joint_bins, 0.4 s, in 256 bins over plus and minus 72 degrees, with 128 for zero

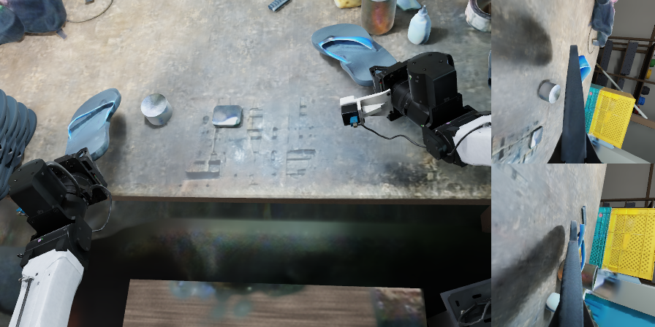R joints 9 93 41 28 -2 -89, 446 -235 301, 89 17 -42, 42 5 91, 11. L joints 6 82 50 4 6 -91, 437 339 368, 89 -2 -46, 46 6 88, 12. Camera -9 -4 1031, 44 7 -90, -25 -95 -20

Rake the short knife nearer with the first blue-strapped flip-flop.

127 129 128 128 128 128 0 130 131 131 127 126 127 0
